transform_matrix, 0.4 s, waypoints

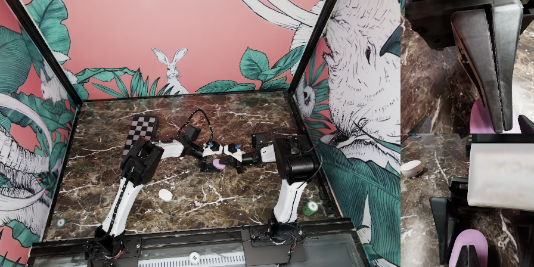R 309 -134 42, 12 93 -36, 99 -14 -4, 0. L 329 -127 12, -27 -86 -43, -95 30 0, 90. Camera -166 -9 986, 56 -4 -83, -7 -100 -1
right matrix: 0.090 0.989 0.119 0.309 0.350 -0.143 0.926 -0.134 0.932 -0.042 -0.359 0.042; gripper: 0.000
left matrix: -0.131 -0.953 -0.274 0.329 -0.405 0.304 -0.863 -0.127 0.905 -0.003 -0.426 0.012; gripper: 0.090

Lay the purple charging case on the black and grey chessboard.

right matrix: 0.078 0.988 0.132 0.309 0.379 -0.152 0.913 -0.142 0.922 -0.021 -0.386 0.053
left matrix: -0.122 -0.949 -0.291 0.315 -0.418 0.315 -0.852 -0.121 0.900 0.018 -0.435 0.013
